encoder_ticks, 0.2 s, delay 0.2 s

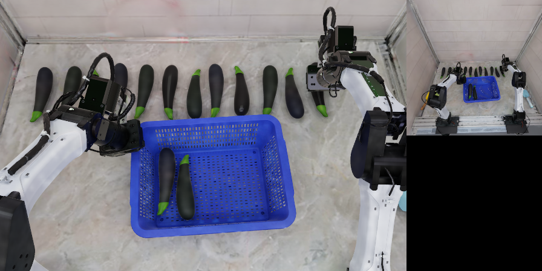R joints -2 144 120 -42 -1 -1, 581 -323 21, 41 -1 -91, 1 100 0, 39. L joints -14 98 68 -41 16 -23, 356 164 98, 23 -35 -91, -5 93 -37, 13. Camera 0 7 883, 43 0 -90, -1 -100 0
2022,3681,3414,1572,2037,2033,39,1889,3165,2827,1582,2233,1781,13

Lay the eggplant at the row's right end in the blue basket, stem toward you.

2033,3633,3559,1379,2043,2044,33,1889,3165,2827,1582,2233,1781,7
